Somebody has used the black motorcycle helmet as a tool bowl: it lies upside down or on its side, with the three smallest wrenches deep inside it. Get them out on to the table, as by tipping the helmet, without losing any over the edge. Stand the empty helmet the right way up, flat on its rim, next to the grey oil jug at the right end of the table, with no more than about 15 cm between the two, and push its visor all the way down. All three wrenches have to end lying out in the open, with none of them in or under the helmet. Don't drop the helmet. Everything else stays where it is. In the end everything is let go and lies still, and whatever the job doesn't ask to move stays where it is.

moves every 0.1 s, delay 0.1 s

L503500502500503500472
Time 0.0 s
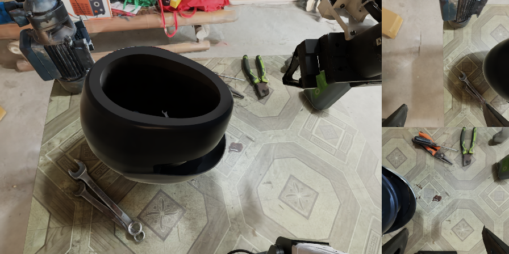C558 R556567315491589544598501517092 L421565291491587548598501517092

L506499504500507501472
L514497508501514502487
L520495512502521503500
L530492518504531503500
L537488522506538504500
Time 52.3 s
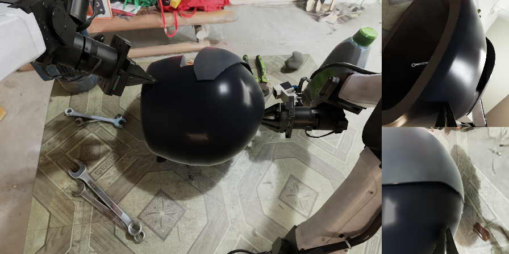C558 R549617330409536521537593498000 L486591330576560523537430562000

R458442495520491498500 L472525485487491497500
R455445494521490498500 L473524485487491496500
R449445493523488499500 L473527487488491496500
R444446491522486500500 L471531489488490497500
R441449490521485502500 L470536490487490498500
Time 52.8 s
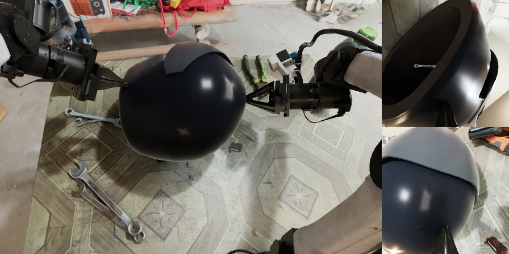C558 R539602331413545522550582528000 L471594330576559529523434571000

R440450490521484503500 L471540491486490499500
R444454489519484505500 L477543491487492501500
R449459489516485506500 L483546490486493501500
R459467491512489506500 L488548488485495502500
R468478492509492504500 L490547487484495501500
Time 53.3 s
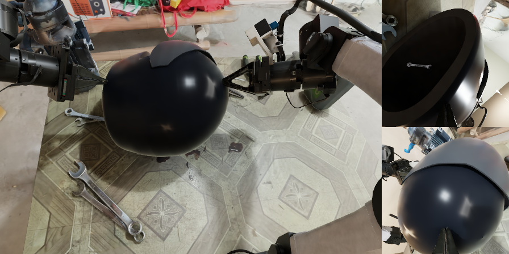C558 R525590332412543520547571553000 L461596332574556537513434574000

R500500500500500500500 L500500500500500500500
R500500500500500500500 L500500500500500500500
R503503500
R500503502 L500502499
R500502502
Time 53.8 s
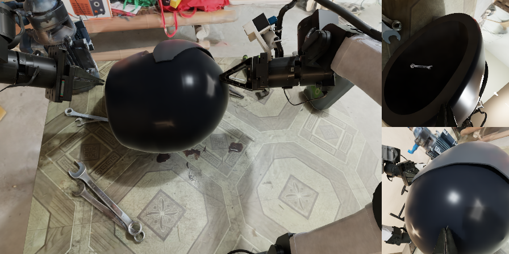C558 R522587332411541520545570556000 L459597333573556538511435576000

R500502502
R501502502
R501502502
R501502502
R500502502
R501502502
R501502501
R501502501
R500502501
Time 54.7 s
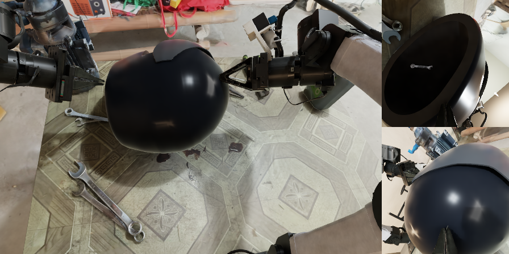C558 R522587332411541520544569557000 L459597333573557538511435576000

R506499502499502499500 L496497500499498500500
R513496504499504499500 L492492502499496501500
R524494511497508499500 L486485506497491502500
R535491518495511499500 L480478510497487503500
R539505530489511498500 L480473520494481504500
R537521538483510498500 L483472525489476504500
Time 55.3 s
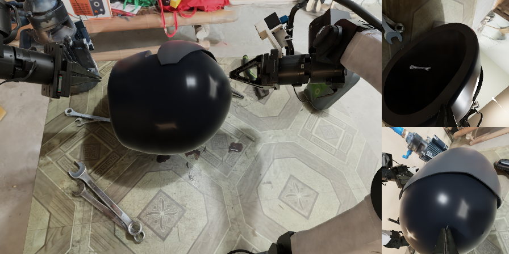C558 R531588337414544525550572549000 L456595334569560541507439579000

R522542537479505500500 L496479531485474502500
R508552531478501502500 L508492533482474500500
R492546519482498506500 L517509528481479499500
R483536511486496508500 L517516522483484499500
R478520504490496509500 L511513517489490500500
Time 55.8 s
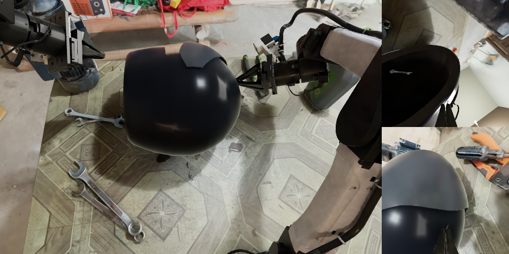C558 R538610350414549515551583523000 L459590346557569545488453587000

R476508502494496510500 L506508515495494500500
R475496497497496509500 L506507508497497500500
R471489494498495508500 L508509502497499501500
R474485494499496507500 L509508499497501500500
R479485495499497507500 L509508498497501499500
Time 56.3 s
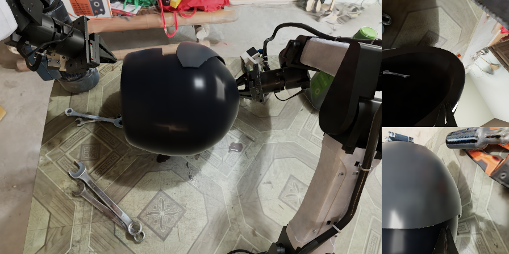C558 R533618350412547507547586518000 L463596349555573541484461591000

R485485496499499507500 L508509497496501499500
R489485497499500507500 L510511494495502498500
R492486495498501506500 L514512492495503498500
R495486493497501507500 L517513489494505497500
R501486488493504507500 L524513484493507497500
R508486484490506507500 L530513479493510496500
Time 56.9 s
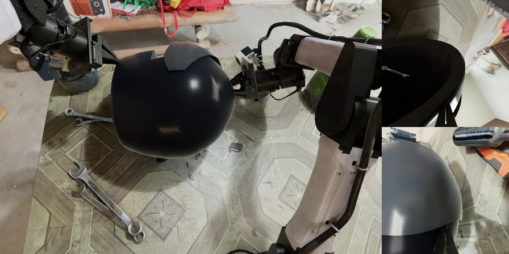C558 R530617349411545505546587518000 L464596349555573541484461591000

R515486479488508508500 L538512473492513496500
R520482478488510507500 L545511467491515495500
R524480478489511507500 L550511462491517494500
R525477479490512506500 L551511461491517493500
R524476479492512506500 L549512459490517493500
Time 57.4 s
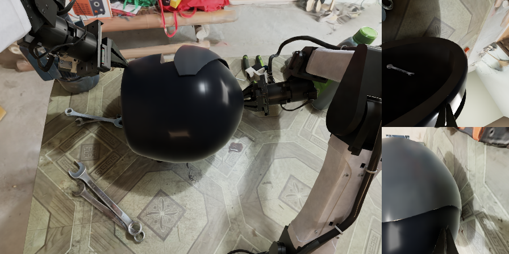C558 R538620341409542505542591495000 L471595345558573535492462592000

R523477479492512506500 L547513459490517494500
R522478479491512506500 L546514459490517494500
R522479479492513506500 L546515459489517495500
R522480479492513505500 L546515458489516495500
R500500500500500500500 L500500500500500500500
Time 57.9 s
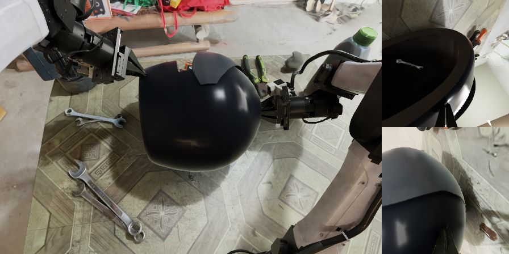C558 R549618333409539513535590475000 L481594338564572526503463593000

R500500500500500500500 L500500500500500500500
R497499500 L497502500
R500496498 L499502500
R499496498 L498502500
R499496498 L498502500
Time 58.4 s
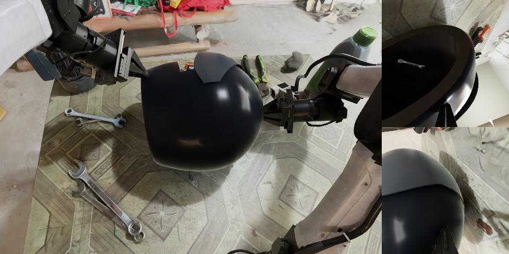C558 R551619332409539514535590473000 L482594337565572525504463593000

R498495498 L498502500
R498495498 L499502500
R498496498 L499502500
R499496498 L499502500
R499496499 L499502500
R499496499
R499497499
R499497500
R499496501
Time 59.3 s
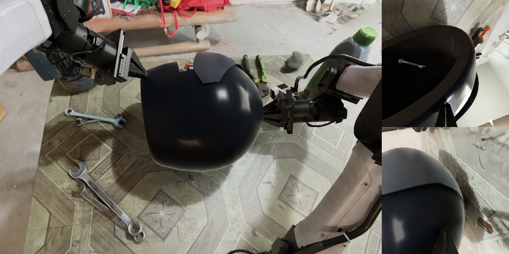C558 R551619332409539513534590472000 L482594337565572525504464593000

R500496501
R500496501
R499497502 L497496499
R499497502500500501500 L493492498500498499500
R499499503 L488481496499496498540
R499501505498500502500 L483471494499494497540
R499504508498500502500 L487461481494491495540
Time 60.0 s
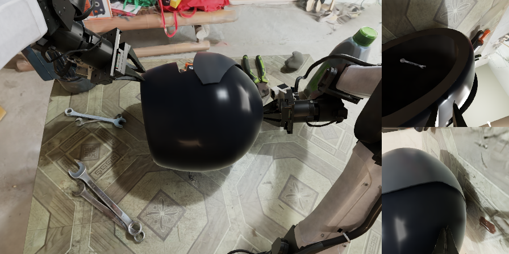C558 R550618332408538513533590471000 L479594336564573524502468595027

R498506511497499503500 L495453470490489493540
R498509513496499504500 L509455465488489492540
R496513513496499504500 L520458465489489492520
R496513511497499503500 L526470470491492493505
R496511510497499503500 L529483472490494494500
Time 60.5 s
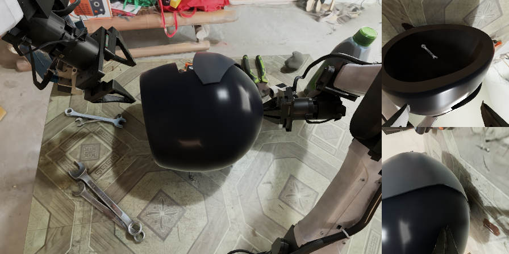C558 R550618334407535512530590468000 L479587325564576516487490599087

R497509509498499502500 L522491477492495495500
R497510507498499502500 L515492483494496496500
R497510506 L509487488499497496500
R498510506 L506484491502499497500
R498509505 L505483491503500497500
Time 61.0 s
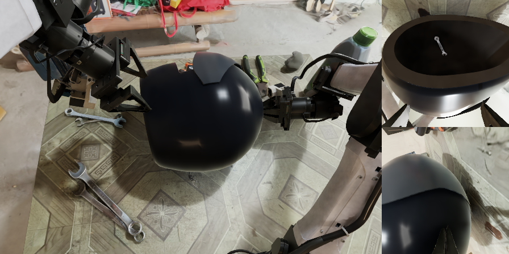C558 R549619335407533512528590467000 L485589321564576509482503598087

R498509505 L505483492504500497500
R498508503 L505483492504501497500
R499505502 L505483491505501497500
R500502502 L504484493504501497500
L503489495503501498500
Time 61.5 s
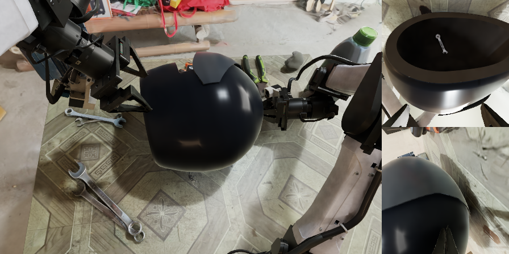C558 R549621336406533511527590466000 L485586319565575511481502598087

L502497498
hold
hold
hold
hold
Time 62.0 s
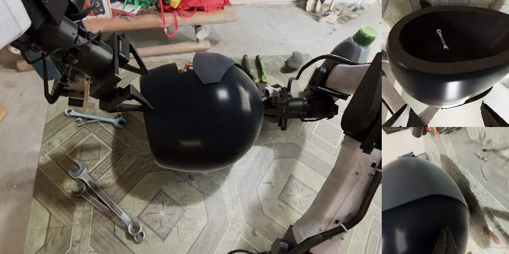C558 R549621336406533511527590466000 L486584318566574512482501598087

R497500499499499500500 L504504503499501498500
R494500499 L509508505497502497500
R491500498498498501500 L511514505495501498500
R489500497497498501500 L511521506494500500500
R488497498497499502500 L507524507494499501500
R486495498497499503500 L502526505493499503500
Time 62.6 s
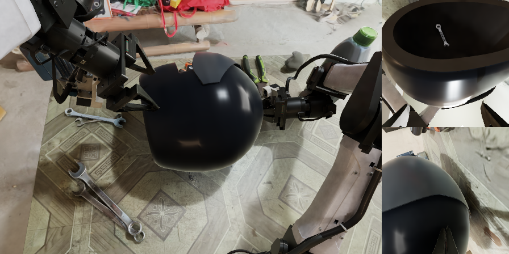C558 R548621336406533509528590466000 L489585319568572511484501599087

R484490499497500505500 L499528506493498504500
R482487500497501506500 L498531507493499506500
R483484499499500505500 L493531506493498505500
R484482498500499504500 L488529505493498503500
R478471496504497502500 L479533502491498501500
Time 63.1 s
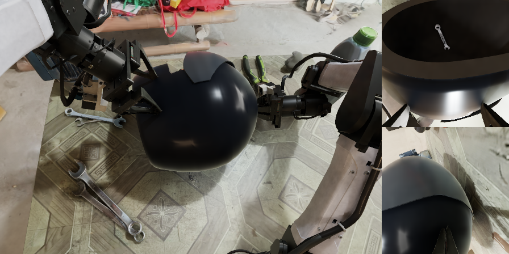C558 R544619337405530509525591466000 L490589320568573509483503598087

R471459495508494500500 L472538501489499499500
R462447492514490498500 L465541499489501495500
R456440489518488496500 L464540497490503490500
R453440485519486495500 L466540494494505487500
R452439482520485495500 L468541491497507486500
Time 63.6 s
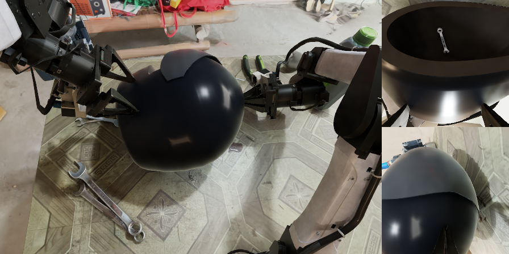C558 R536610336405532505531593480000 L477592320575565509480511597087

R451442480520485496500 L469543490499507486500
R449443479520484497500 L470544490501507487500
R449446480519485499500 L471546491501505489500
R451451481518485501500 L472549492502505493500
R457463480513487501500 L475550494503505497500
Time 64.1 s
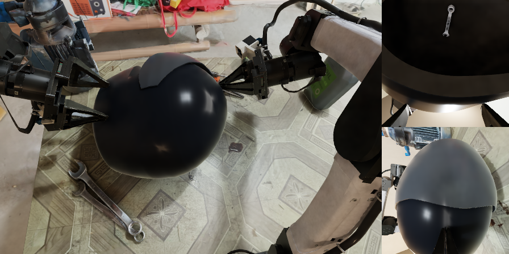C558 R522593333409542497541590512000 L464594317590542512481512598088

R461474481509488501500 L477550494504506501500
R468483483506490501500 L483546494503507504500
R474489484504492500500 L489541495501507505500
R490500488500496497500 L496533495499507508500
R501507492497500496500 L502528496497507509500
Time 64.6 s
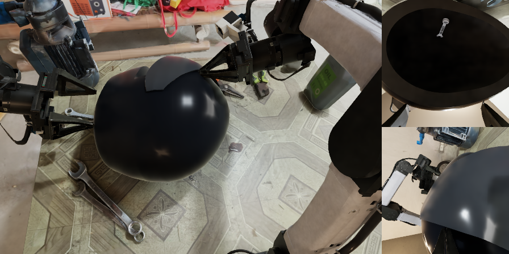C558 R511583330408538492535590527000 L457599317592535516480508598088

R516516497493504495500 L511523497494507512500
R527524499488508495500 L520517498493508515500
R536534502482511497500 L532514499490509519500
R540541504478513499500 L539516500488510522500
R539546507477514502500 L537522503486507527500
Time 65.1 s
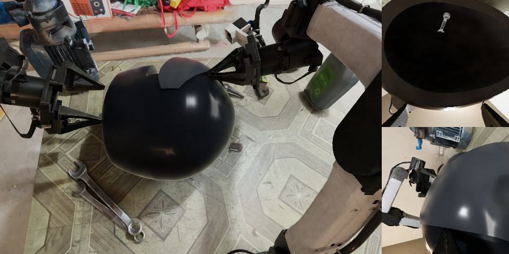C558 R517585332407536497534592517000 L464595317591539512483508598088

R537552508476513503500 L533525508486503529500
R537562504474511501500 L532525509489500530500
R537571501473509499500 L534529507490500532500
R533577493473505496500 L533530506492499530500
R527576487475502494500 L530531507494499527500
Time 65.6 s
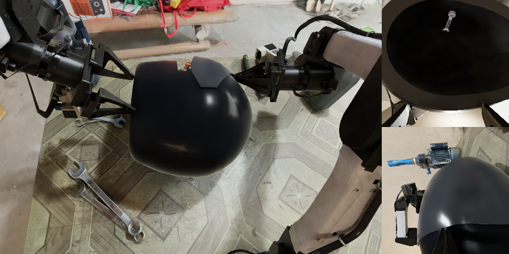C558 R533594340403521513520598492000 L478588319583555509484509598088

R514560482481498494500 L523533506494499523500
R506546481485496494500 L518535505494500519500
R504536481489494492500 L509532504494499515500
R504534482491493490500 L503528503495499511500
R509533482492494489500 L500521502496500509500
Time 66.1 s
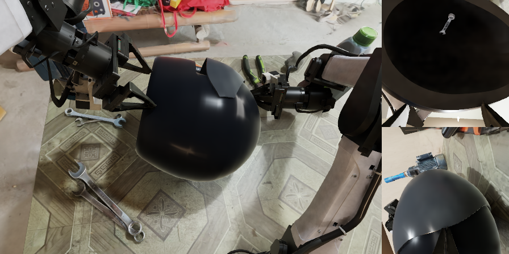C558 R543611341404522517517595473000 L487584320574566511482504598088

R514529485494495490500 L498514500498501507500
R517520490495498492500 L495509500498500507500
R518514494497500494500 L492504500499499507500
R516508496498501495500 L493503502500499506500
R512505497499501496500 L494502504501500505500
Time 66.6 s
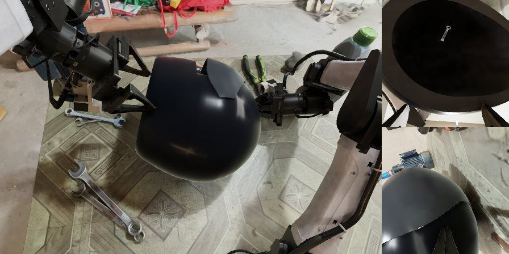C558 R546619338406532510527591469000 L487585318572569510481506598088

R509504497499501497500 L495501505502500504500
R508503498 L495500505502500504500
R507503498 L495500506503500504500
R507503498 L495500506503500504500
R506502498 L496500505502500503500
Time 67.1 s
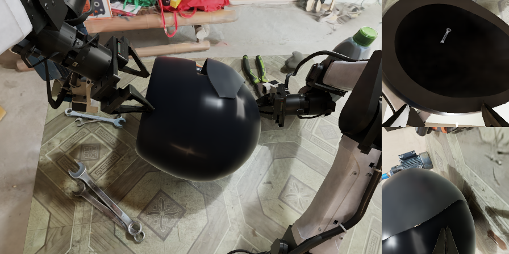C558 R547619338406533510528591469000 L486585318570570510480506598088

R504501498 L497501504
R501500498 L498503502
L500504502
L500504501
R499499499 L500504501
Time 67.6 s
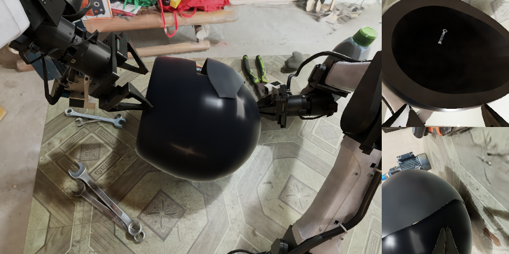C558 R548620337407534511530590468000 L486584319569572512481503598088

R499499499
R499499498 L501502500
R499498499
R500498499
R500497500
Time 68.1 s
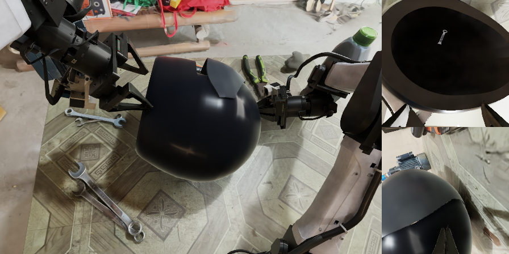C558 R548621337407534510529590467000 L486585319569572511481503598088

R500498500
R500498500
R500497500
R500497500
R500498501
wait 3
R502499497500501501500 L497495500500502501500
R504498493499503502500 L495488499501503502500
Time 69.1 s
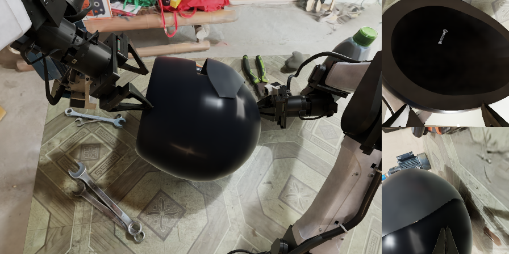C558 R548620337407534510529590467000 L486585319569572510481504598088

R506500485499506504500 L500483501506510505500
R506502480500508505500 L505477503512516508500
R504503477501510506500 L508483505514520509500
R502502477501510507500 L511492504515521510500
R500501476500511507500 L509503502510516508500
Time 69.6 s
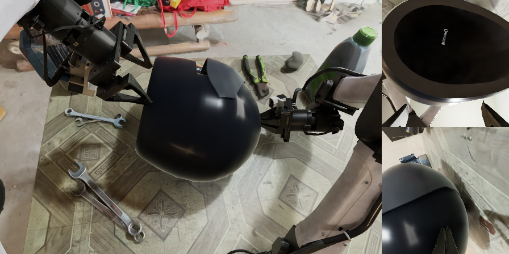C558 R550622328407531518523590463000 L487582320564576503495501600088

R500501476501511507500 L507508501506511505500
R499499481500509506500 L503508499502506504500
R499498488500507506500 L502511497500504504500
R498498496501504504500 L502516496498503505500
R498499500501502503500 L503520496496503505500
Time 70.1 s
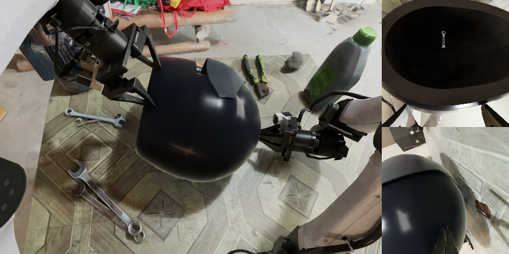C558 R550623319408526528514591460000 L489583321562579500505496600088

R503499504502503502500 L509522493495502507500
R507499505502504502500 L515523490494501508500
R516499508502507502500 L525523486494498510500
R524499512503509502500 L532525483493495511500
R528500515504510501500 L533526481492493511500
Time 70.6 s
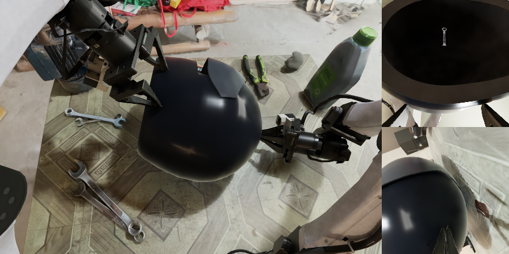C558 R553622319409525533511591460000 L494583319561579501506495600088

R500500500500500500500 L500500500500500500500
R500500500500500500500 L500500500
L491501504
L492501503
L492502502
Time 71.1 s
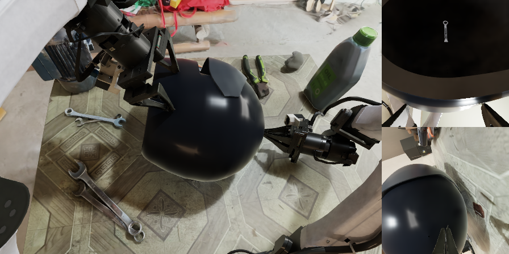C558 R557622320411525538509592462000 L498582318561579501505495600088

L494501502
L494501501
L494501501
L495501501
L495501501
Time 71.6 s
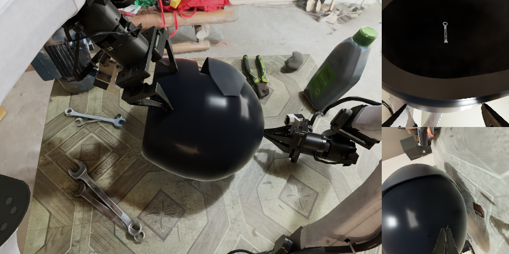C558 R557622320411525538509592462000 L497582318561579501506494600088

L497500501
L498500501
hold
hold
R497502501499497500500 L499499500
R494503502498495499500 L499499500499499500500
